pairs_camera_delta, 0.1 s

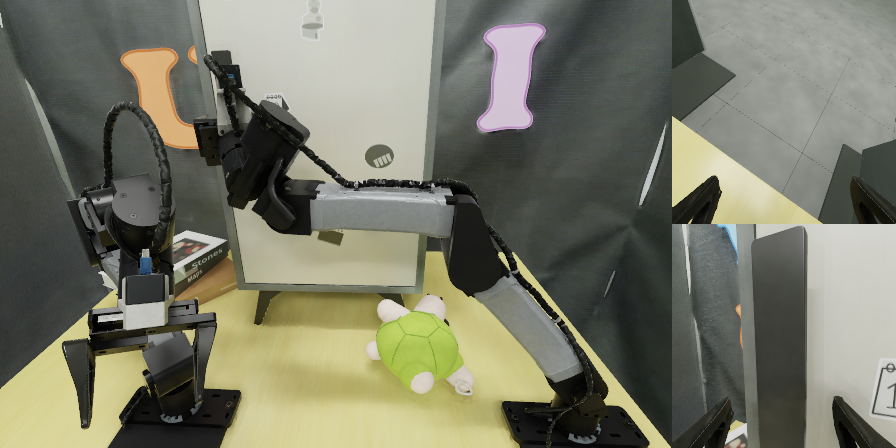R -179 -178 588, -33 -65 68, 94 -16 30, 73. L -185 173 338, 27 82 -50, -88 0 -47, 93. Camera 555, -3 -91 -41

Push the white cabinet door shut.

R: position x=+3 y=+2 z=+19 rotation rx=-0.3 ry=+2.6 rz=-0.9 grip=+1 | L: position x=+0 y=+0 z=+0 rotation rx=-0.1 ry=+0.1 rz=-0.1 grip=+1
